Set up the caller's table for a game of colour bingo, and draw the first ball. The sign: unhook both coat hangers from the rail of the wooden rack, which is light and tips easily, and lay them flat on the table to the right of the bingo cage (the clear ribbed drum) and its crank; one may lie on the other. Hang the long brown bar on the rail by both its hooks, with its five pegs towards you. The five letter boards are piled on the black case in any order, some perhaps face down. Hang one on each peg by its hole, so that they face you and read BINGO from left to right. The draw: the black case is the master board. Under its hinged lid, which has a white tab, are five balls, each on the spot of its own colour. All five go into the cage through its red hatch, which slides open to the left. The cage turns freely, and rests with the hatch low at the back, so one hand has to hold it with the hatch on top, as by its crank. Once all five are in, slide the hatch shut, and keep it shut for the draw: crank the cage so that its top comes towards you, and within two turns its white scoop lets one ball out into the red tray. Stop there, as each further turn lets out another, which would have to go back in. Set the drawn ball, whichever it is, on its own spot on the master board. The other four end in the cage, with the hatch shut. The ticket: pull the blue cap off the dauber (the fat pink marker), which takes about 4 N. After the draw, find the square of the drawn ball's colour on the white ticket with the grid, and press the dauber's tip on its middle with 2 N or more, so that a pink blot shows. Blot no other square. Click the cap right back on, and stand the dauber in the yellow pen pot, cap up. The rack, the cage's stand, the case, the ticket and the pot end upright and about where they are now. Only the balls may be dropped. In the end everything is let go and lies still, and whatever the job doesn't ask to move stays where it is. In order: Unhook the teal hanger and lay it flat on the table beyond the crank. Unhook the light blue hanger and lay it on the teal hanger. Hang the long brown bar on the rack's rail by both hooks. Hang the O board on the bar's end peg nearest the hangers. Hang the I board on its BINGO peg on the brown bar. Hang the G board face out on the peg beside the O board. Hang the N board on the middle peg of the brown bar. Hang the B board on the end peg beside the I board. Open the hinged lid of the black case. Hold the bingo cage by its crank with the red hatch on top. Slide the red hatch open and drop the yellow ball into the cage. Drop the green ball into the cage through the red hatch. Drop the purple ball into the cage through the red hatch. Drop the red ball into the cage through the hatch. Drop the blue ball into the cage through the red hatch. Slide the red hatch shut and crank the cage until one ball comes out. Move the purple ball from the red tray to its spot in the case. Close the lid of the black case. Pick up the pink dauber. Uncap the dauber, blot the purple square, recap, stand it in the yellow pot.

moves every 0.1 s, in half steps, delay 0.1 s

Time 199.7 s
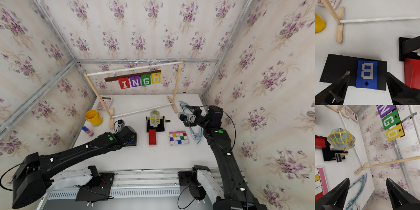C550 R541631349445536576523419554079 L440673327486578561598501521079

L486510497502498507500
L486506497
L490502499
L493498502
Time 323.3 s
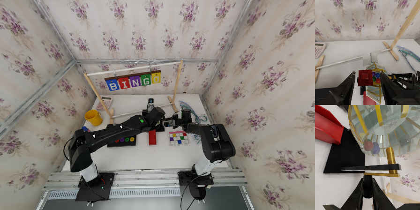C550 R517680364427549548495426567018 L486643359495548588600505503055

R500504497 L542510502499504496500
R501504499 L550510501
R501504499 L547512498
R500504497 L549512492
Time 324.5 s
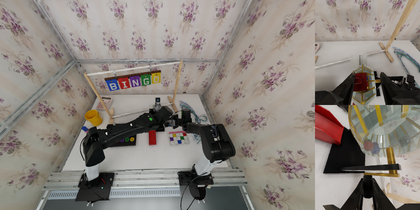C550 R517680364427549548495426567018 L496643362496548588600503503055

R501504499 L508502483
R501504499 L501488479
R501504499 L490478470
R501504499 L483470463
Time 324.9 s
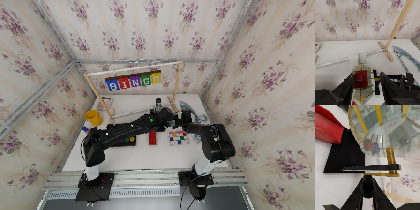C550 R517680364427549548495426567018 L497644360496548588600504503055

R501504499 L478464462
L475464465
L473472474
L470482479
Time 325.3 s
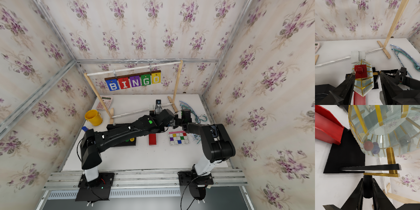C550 R517680364427549548495426567018 L497641355498549587600503501055

L470486479
L470482479
L473478482
L474478489
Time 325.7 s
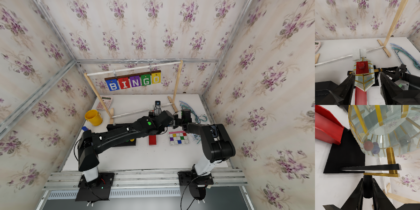C550 R517680364427549548495426567018 L496641353498550587600504500055

L476480493
L476484496
L477484495
L477484495
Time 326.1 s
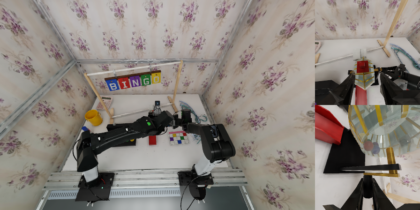C550 R517680364427549548495426567018 L496641352498550587600503500055

L480484497
L487488499
L493496502
L497504503
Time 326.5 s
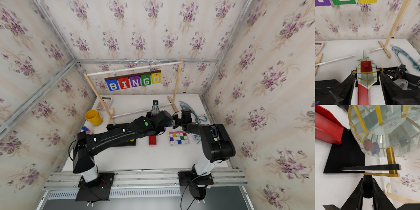C550 R517680364427549548495426567018 L493638351497548588600503501055

L499506501
L500504500
hold
hold
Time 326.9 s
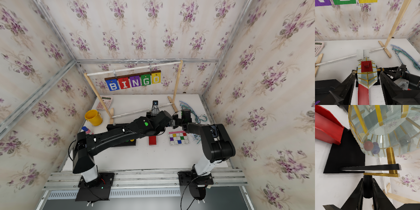C550 R517680364427549548495426567018 L493638351497548587600503501055

hold
L502504472
L502508441497500500500
L502508421
L497524419487498499493
L488542432480494497493
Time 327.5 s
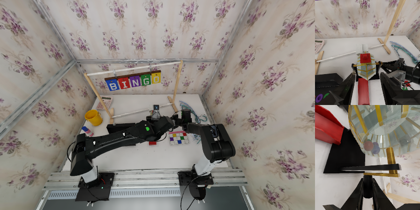C550 R517680364427549548495426567018 L494640343498550587600504500054

L478560442476492499500
R499506510 L477576444470492499494
R499510521 L481586439466494498494
R498512534 L486586437465496496500
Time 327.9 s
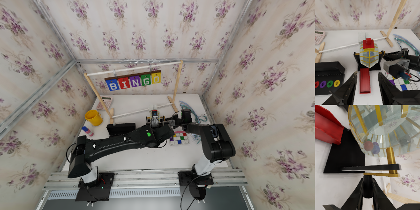C550 R516680364427549548495426567018 L491648335494558582600504504045

R499514527 L492566451470498496500
R497510523 L492566451470498496493
R499508521494502500500 L492570448469496495493
R499502530494504500500 L491584438465496496500
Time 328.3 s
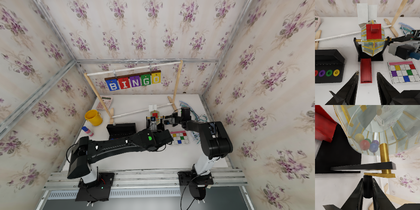C550 R516679368427548548495425566018 L489658328493567574600503506039

R500504525494504500500 L494564449472498498500
R502496527496506499500 L494566449470498499493
R503490528496506499500 L494572446469498498493
R503480534499506499500 L491588438465496499500
